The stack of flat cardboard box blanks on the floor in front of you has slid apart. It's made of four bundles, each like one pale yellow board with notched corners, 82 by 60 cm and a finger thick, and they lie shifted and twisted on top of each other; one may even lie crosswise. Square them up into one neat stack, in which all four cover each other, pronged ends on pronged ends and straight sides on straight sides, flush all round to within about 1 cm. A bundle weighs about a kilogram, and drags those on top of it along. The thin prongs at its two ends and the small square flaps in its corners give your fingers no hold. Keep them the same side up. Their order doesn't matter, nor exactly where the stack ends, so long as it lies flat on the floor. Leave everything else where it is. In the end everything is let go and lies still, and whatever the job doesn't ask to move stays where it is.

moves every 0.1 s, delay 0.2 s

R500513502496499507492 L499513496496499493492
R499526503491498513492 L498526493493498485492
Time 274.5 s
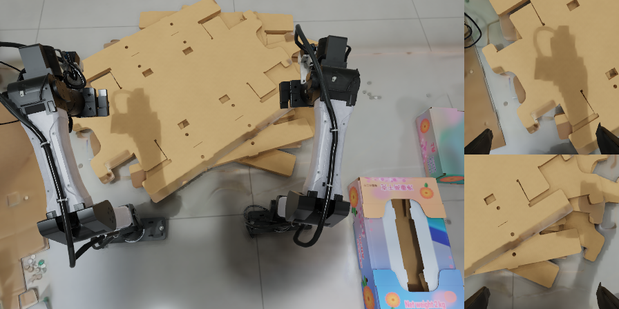C569 R550676361494589545599501511092 L413675350495590544600501509092

R498535505488497519488 L498536491491497478488
R495536506489497523492 L501537492493498475491
R493533506492497525489 L505535493496498473488
R492530506494497526492 L506532494498497473492
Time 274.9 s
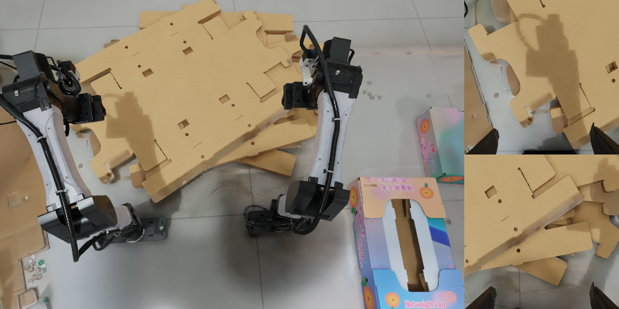C569 R551685362484592535599514509078 L410684347506593536598488515078

R492529508496498526489 L506531495501496473489
R492528509497499526492 L506529496503495473492
R492526509498501526489 L505527498506493473489
R493525509499502526492 L504526500507492474492
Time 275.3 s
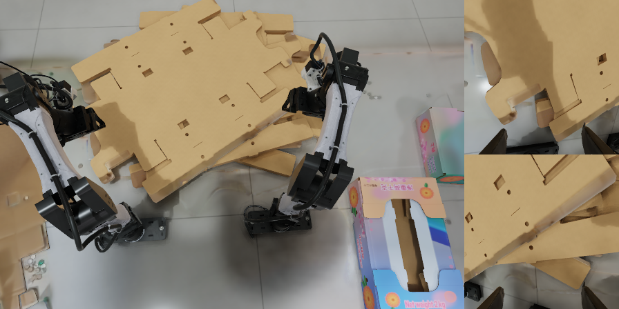C569 R551697362462589524592539504064 L410697342528591531590464524063

R494524509500504526490 L503525500509491474489
R495524509500505525493 L503525500510490475492
R495522509501506525500 L502523500511489476500
R495521510502506525500 L502522500512488477500
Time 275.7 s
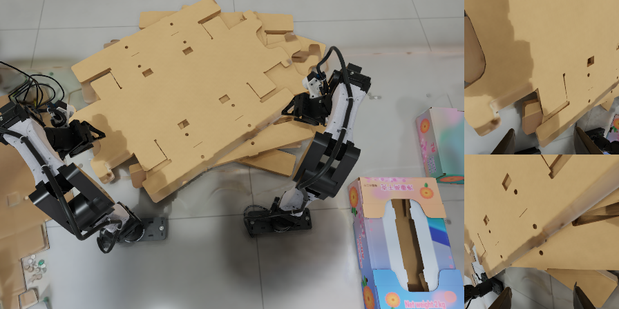C569 R550708364442579520580560496050 L409708339546580537574442533049

R496518510503508525500 L500518501513487478500
R497515510504509525500 L500516501514486479500
R498505510504510524500 L498506502515485480500
R498497511504511523500 L498497501515483481500
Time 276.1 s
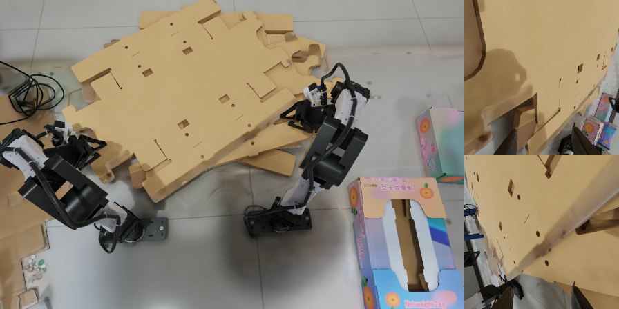C569 R549718365427565523563576487048 L409718337557565550553424538047

R499492511505511521500 L496492502515484484500
R500491511505511520500 L496491503514485486500
R501498509504508514500 L496498505511490491500
R501506507504506509500 L497505505509494495500
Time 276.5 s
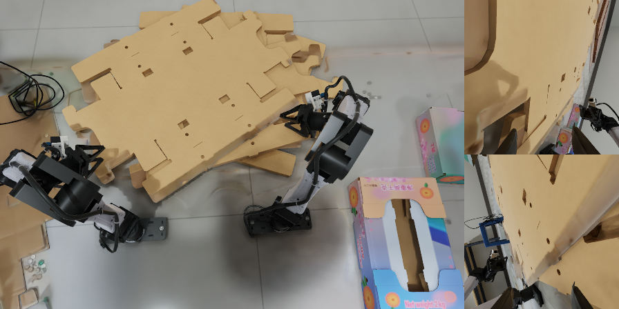C569 R548720366418549530545587481048 L408720335558549565531413538047

R502505505503504506500 L498504505506496497500
R502506503502503505500 L498506504505497498500
R503506504502502504500 L498506504504497499500
R502508503502502503500 L498508503503498498500
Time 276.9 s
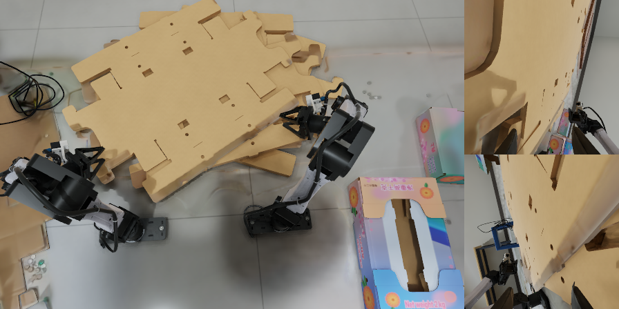C569 R547722368416542534538591481048 L408722335557542571524409535047

R502508503503502503500 L499507502503498498500
R502506503503502502500 L499506503503498498500
R502506503502502503500 L499506503503498499500
R502506503502502503500 L498506503503498499500
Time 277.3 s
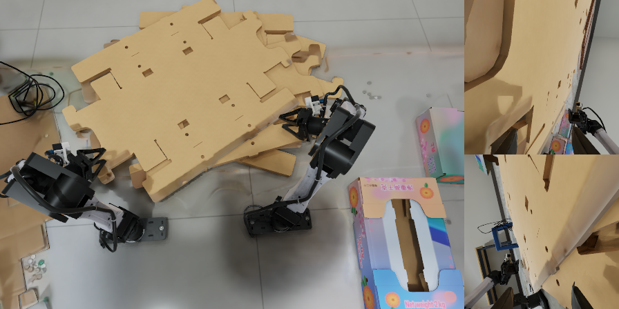C569 R547725368416542534537591480048 L408725336557541571524409534047

R502505502502502503500 L499504502503498498500
R502502502502502502500 L499501502503498498500
R503499503503502502500 L499499503503498499500
R503498503503502502500 L498498503503498499500
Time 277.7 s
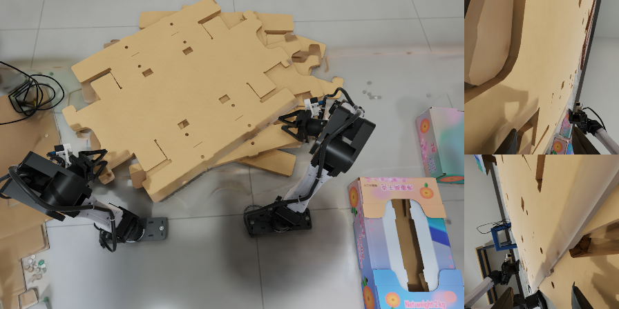C569 R547728368416541534536591480048 L408728336556541571524409534047

R503498503502502502500 L499497503503498499500
R503498503502502502500 L498497503503498499500
R502498503502502502500 L499497502502498499500
R501499502 L499498501
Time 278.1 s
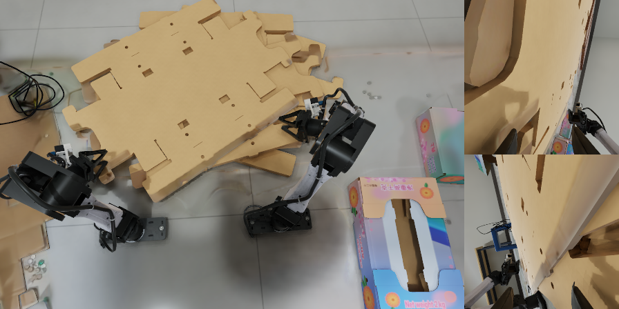C569 R548728368416541535536591480048 L408728336556541572523409533047

hold
hold
hold
hold
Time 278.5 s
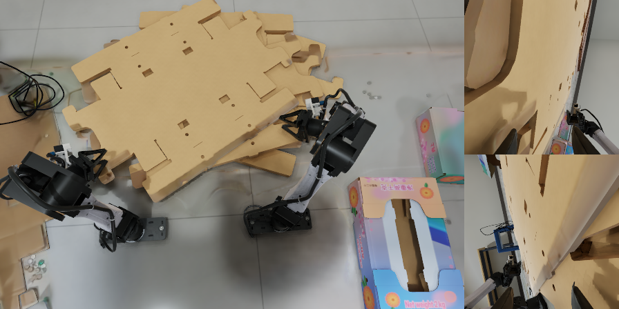C569 R548727369416539537534592481048 L408727336556539573522408532047

R500503500 L500507501
R499505501 L501513501
R499506501 L503515500
R498506500 L504514500499501497500
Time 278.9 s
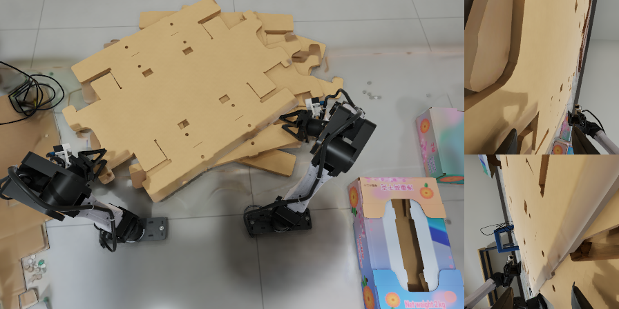C569 R548728369416539537534592482048 L407728336555539574524408531047

R498505500 L503511500
R498504500 L503510501
R498504501 L503509501
R498503501 L503508501
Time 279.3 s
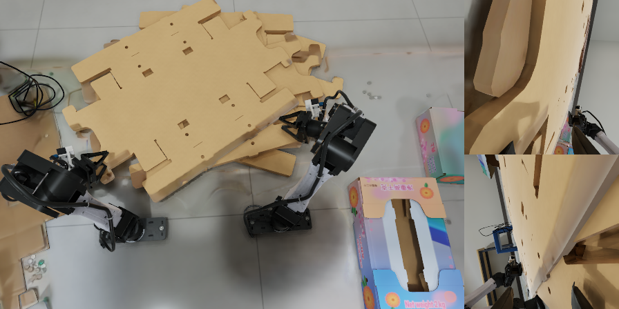C569 R548730369416539538535592482048 L408733336555539574522408532047

R497504501 L503507501
R497505501 L503507501
R496504500 L503505501
R496502500 L503504500
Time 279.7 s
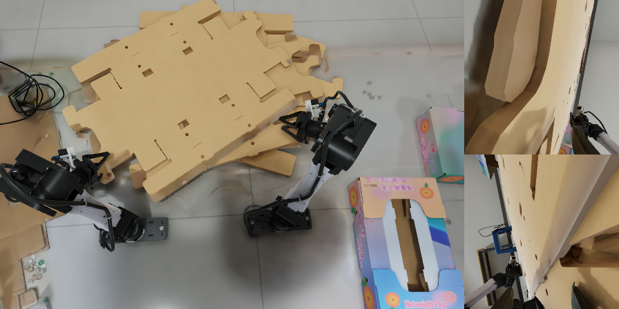C569 R548731369416539538535592482048 L408735337554539574523408532047

R496501500 L503502500
R497500500 L503502501
R497500500 L503501501
R497500500 L503501500
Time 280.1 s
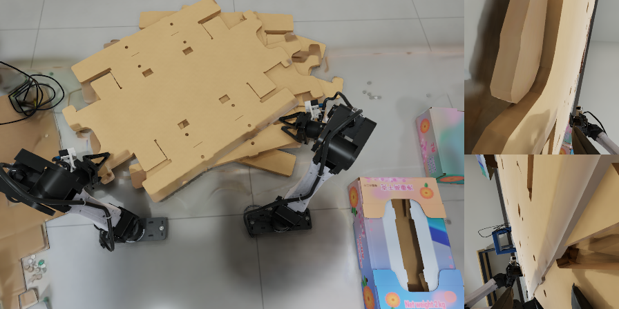C569 R548732369416539538534592481048 L408736337554539574522408532047

R497500500 L503501500
L502501501
hold
hold
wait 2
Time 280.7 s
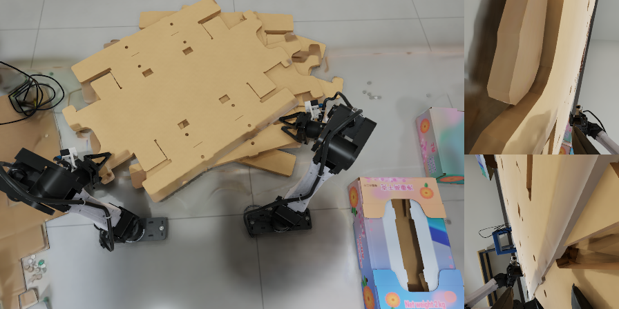C569 R548732369416539538534592481048 L408736337555539574522408532047

hold
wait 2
R500496500 L504500502
R500492501 L507500505
R500492501 L511499507
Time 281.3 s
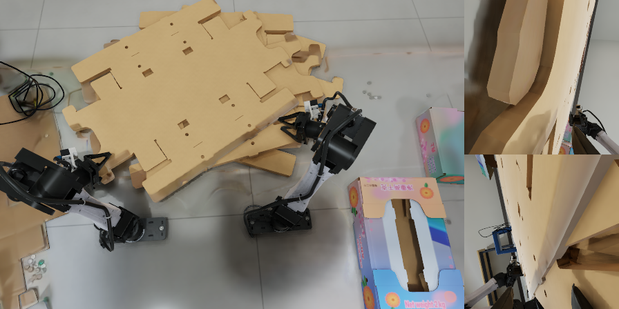C569 R548732369416539538534592481048 L409736337555539574522408532047

R501493502 L511496509
R502493503 L510493509
R502493503 L509493508
R502493503 L505493505499498498500
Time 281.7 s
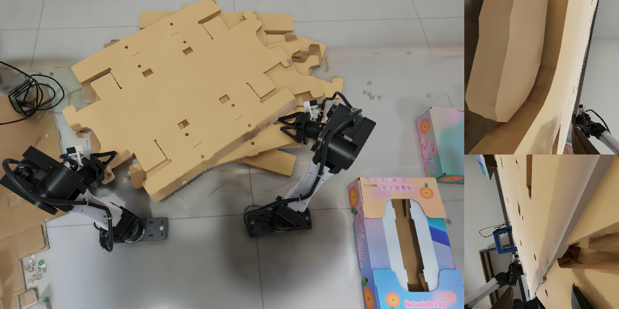C569 R548732369416539537534592480048 L412738339556539573524408531047

R502493503 L501494502499498498500
R502493503 L498494501500498500494
R502494503503500498500 L498495501501499501494
R502494503503500498500 L498495501501499502487
